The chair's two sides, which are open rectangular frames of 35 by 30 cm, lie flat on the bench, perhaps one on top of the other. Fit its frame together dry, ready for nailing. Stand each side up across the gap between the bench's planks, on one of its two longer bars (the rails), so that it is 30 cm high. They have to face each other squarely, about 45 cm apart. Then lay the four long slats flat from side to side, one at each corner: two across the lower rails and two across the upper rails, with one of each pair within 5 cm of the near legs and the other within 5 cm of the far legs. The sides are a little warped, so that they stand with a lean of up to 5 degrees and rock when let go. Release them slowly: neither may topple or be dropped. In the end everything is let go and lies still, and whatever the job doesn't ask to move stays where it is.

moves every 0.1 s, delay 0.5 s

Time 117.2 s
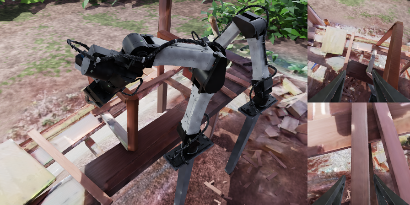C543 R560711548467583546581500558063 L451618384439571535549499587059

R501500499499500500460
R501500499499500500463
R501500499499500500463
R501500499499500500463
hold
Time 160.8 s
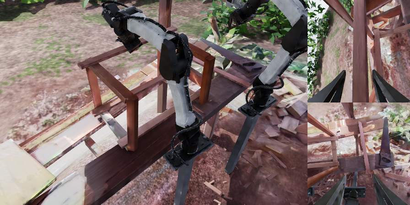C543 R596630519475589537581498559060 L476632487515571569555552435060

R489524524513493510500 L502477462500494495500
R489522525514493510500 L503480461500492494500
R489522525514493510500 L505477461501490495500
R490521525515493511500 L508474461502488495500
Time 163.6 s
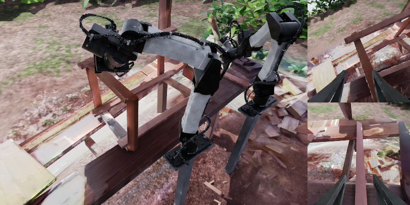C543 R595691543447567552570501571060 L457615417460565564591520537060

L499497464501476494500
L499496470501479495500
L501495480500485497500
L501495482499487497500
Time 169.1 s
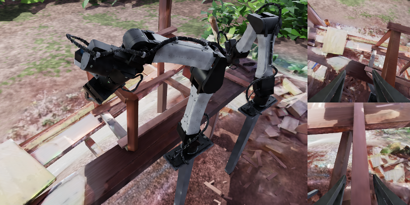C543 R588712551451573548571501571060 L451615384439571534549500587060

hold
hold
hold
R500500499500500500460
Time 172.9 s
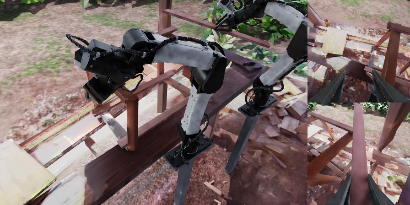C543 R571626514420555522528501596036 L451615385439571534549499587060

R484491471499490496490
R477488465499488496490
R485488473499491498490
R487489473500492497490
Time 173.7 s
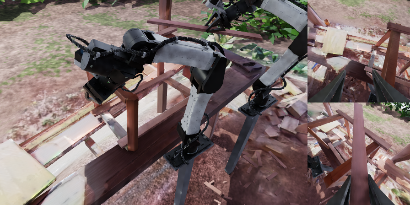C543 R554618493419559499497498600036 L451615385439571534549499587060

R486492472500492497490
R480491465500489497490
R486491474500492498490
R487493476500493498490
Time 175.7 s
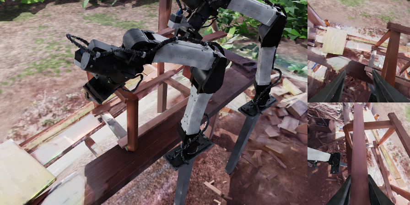C543 R517618447440570461445500583036 L451615385439571534549499587060

R499499491500495501490
R499498492500495501490
R498497492500495502490
R498497492500495502490
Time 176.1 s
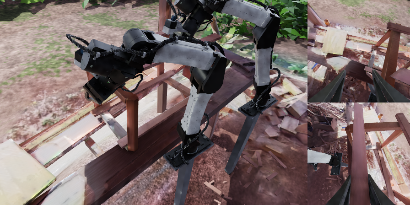C543 R513621442443571458441501581036 L451615385439571534549499587060

R499496492500495502490
R500494494500496502490
R501492496500496503490
R503492497500497502490
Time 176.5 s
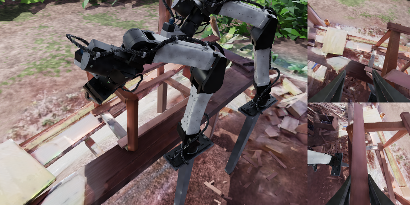C543 R512622440445572457439501579036 L451615385439571534549499587060

R503493498500497502490
R503493498500497502490
R504495498499497501490
R504497498
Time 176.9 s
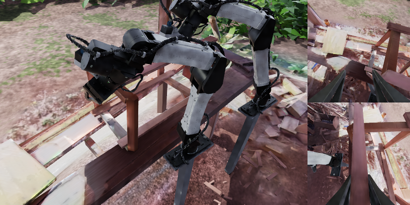C543 R511624438446572456438502579036 L451615385439571534549499587060

R503498498
R502498498
R501499499
hold
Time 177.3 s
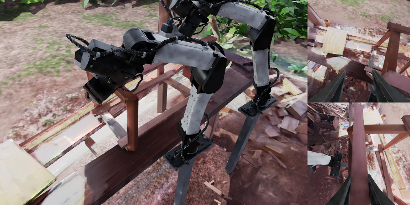C543 R510622438445571456437500578036 L451615385439571534549499587060

hold
hold
hold
hold
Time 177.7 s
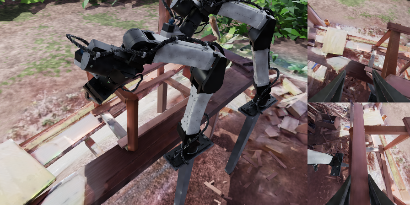C543 R511621438446571455436500577036 L451615385439571534549499587060

R500512500501501500490
R501521501
R501521501
R502509503501502504490
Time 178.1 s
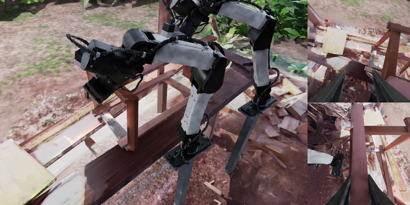C543 R511621437446571454435501576036 L451615385439571534549499587060

R500494503501502509490
R503494503501503508490
R502495502501503507490
R502493502501503506490
R502494503501503505490
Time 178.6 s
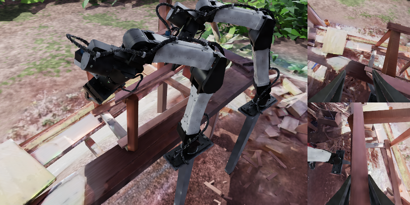C543 R512633437452575453436506576036 L451615385439571534549499587060

R502496503501503504490
R503498503501503504490
R504500503501503503490
R504500503501503503490
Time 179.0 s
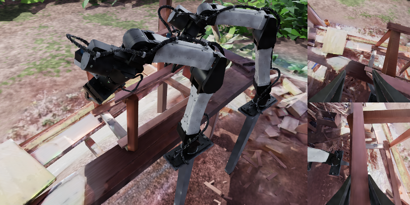C543 R512634437450573454435504576036 L451615385439571534549499587060

R504500503501503502490
R504500503501503501490
R504500503501503500490
R504500503501503500490
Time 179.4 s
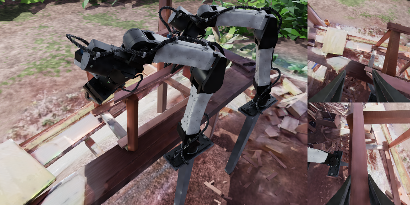C543 R511635437448572454435502576036 L451615385439571534549499587060

R504500503501503500490
R504500503501503500490
R503500503
R502501503
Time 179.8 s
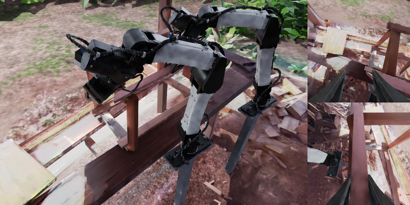C543 R511635437447571454435501576035 L451615385439571534549499587060

R501501503
R501500503
R500500502
hold
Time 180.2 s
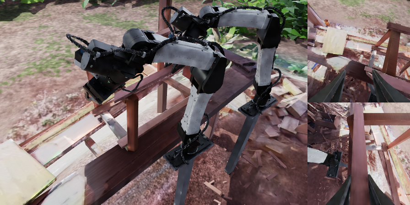C543 R512635437446570454436501577035 L451615385439571534549499587060

hold
R501500501501500500525
R500500501501500500525
R500500501501500500523
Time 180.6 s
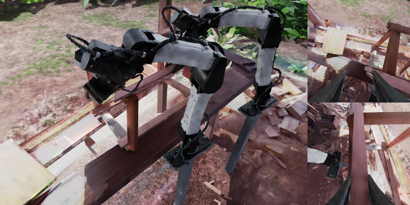C543 R512635437446570454436501577035 L451615385439571534549499587060

R501499498
R501498497
R501498497
R501498497
R501498497
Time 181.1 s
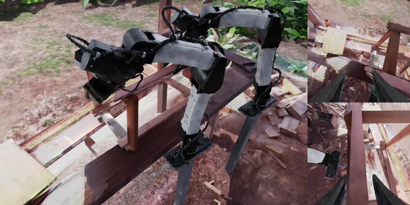C543 R512636438445571457438499578058 L451615385439571534549499587060

R500498497
R505491502
R511485506
R518474512
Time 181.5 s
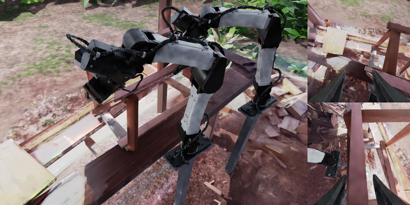C543 R512636439445572457438499579059 L451615385439571534549499587060

R524462517
R531449519499501504500
R538444517499502503500
R539445502498505502500
R536449489498508502500
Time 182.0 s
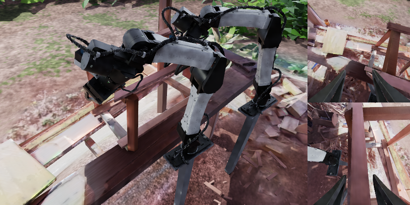C543 R513636438447573457438501578059 L451615385439571534549499587060

R529460479497511500500
R522467475497513499500
R510482486498512498500
R502494500499511498500
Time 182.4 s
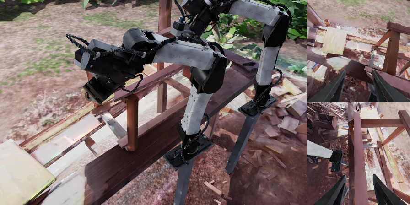C543 R520623444443571458439499580059 L451615385439571534549499587060

R497502509500509498500
R495503509501507499500
R496502508501505499500
R496502507502504499500
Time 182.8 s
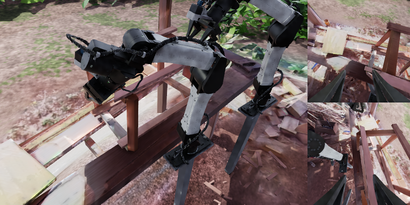C543 R531605435437566459443498582059 L451615385439571534549499587060

R496502505501503500500
R497501504
R497500502
R497500502
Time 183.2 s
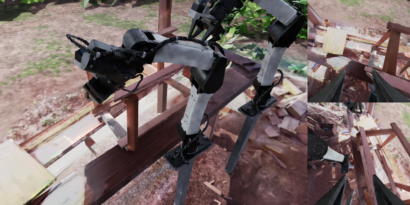C543 R532604435436567461448500585059 L451615385439571534549499587060

R497500501
R498500501
R498500501
R498500501
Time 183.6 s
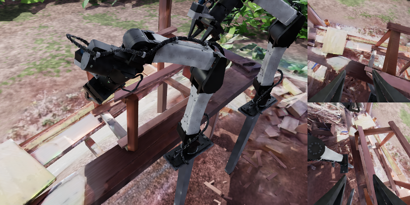C543 R532604436436567463450499587059 L451615385439571534549499587060

R498500500
hold
hold
hold
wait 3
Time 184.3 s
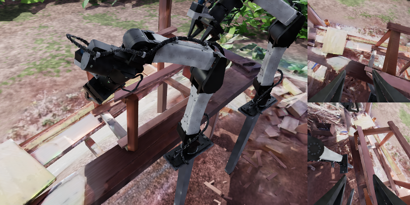C543 R532604436436567464451499587059 L451615385439571534549499587060

hold
hold
hold
hold
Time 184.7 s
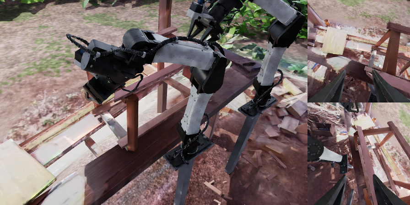C543 R531604436435567464451499587059 L451615385439571534549499587060

hold
hold
hold
hold
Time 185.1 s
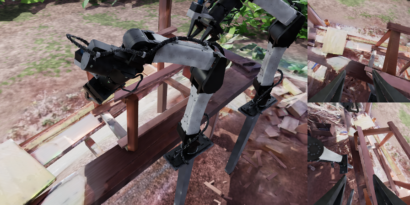C543 R531604436435567464451499587059 L451615385439571534549499587060

hold
hold
hold
hold
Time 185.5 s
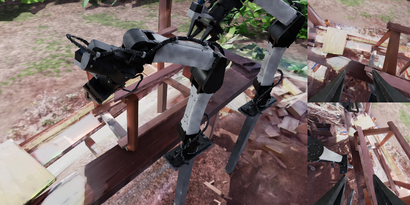C543 R531604436435567464451499587059 L451615385439571534549499587060

done
